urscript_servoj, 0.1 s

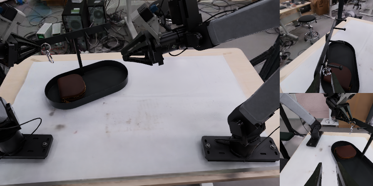R joints 37 78 38 11 -63 -24, 171 3 201, -21 95 -22, 98 21 -2, 26. L joints 33 52 35 -49 65 66, 224 273 186, 64 -67 -39, -73 -68 -4, 20. Camera -326 -36 550, 71 0 -71, 1 -100 1
servoj([0.6418, 1.3538, 0.6644, 0.1974, -1.0985, -0.4269]) # right
rq_move(184) # right
servoj([0.5783, 0.9058, 0.6119, -0.8519, 1.1327, 1.1452]) # left
rq_move(198) # left

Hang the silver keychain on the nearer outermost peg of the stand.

rq_move(186) # right
servoj([0.5377, 0.8910, 0.5763, -0.7795, 1.0843, 1.0295]) # left
rq_move(199) # left
